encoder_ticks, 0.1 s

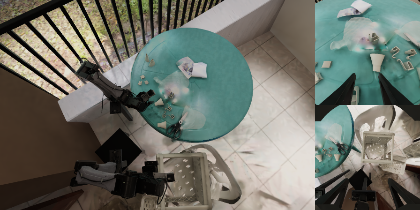R joints -13 77 99 -85 -6 -12, 275 -268 314, 44 3 -90, 3 -100 -2, 92. L joints -33 64 22 -15 -39 -46, 258 197 73, 69 31 -65, 41 -91 0, 53. Camera 279 -166 1180, 2 27 -96, 100 -7 0
1904,2927,3170,1078,1976,1910,92,1667,2781,2296,1877,1606,1528,53

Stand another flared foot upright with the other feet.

1904,2927,3170,1078,1976,1910,92,1678,2825,2328,1891,1658,1572,52
